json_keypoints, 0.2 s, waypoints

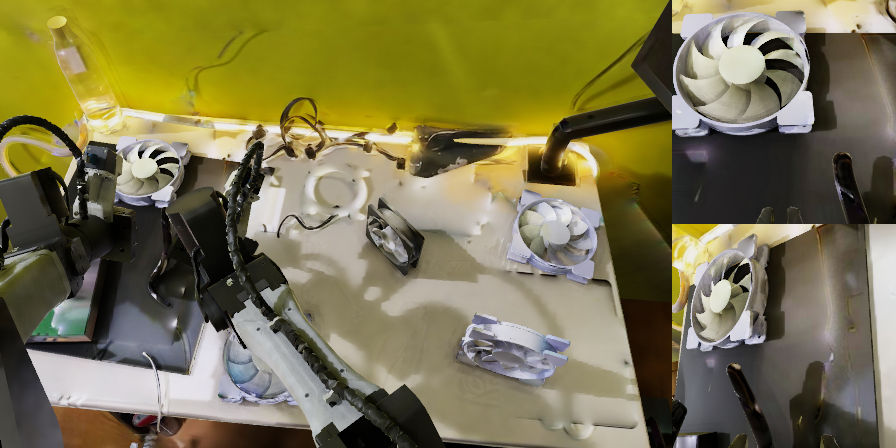R 356 345 87, 48 64 -60, 23 -75 -62, 34. L 331 460 84, 71 19 -67, 25 -97 -1, 8. Camera 71 11 754, 48 21 -85, 41 -91 0
{"right": {"points": [298.3, 268.5, 159.6, 349.2, 365.8, 104.0, 361.8, 324.8, 70.5]}, "left": {"points": [245.1, 436.7, 164.8, 334.3, 446.4, 83.8, 327.1, 473.7, 84.2]}}

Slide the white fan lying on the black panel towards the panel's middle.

{"right": {"points": [298.3, 268.6, 159.7, 349.3, 365.6, 103.8, 361.7, 325.0, 70.7]}, "left": {"points": [283.3, 464.8, 169.8, 366.2, 474.3, 82.4, 358.4, 501.1, 82.4]}}
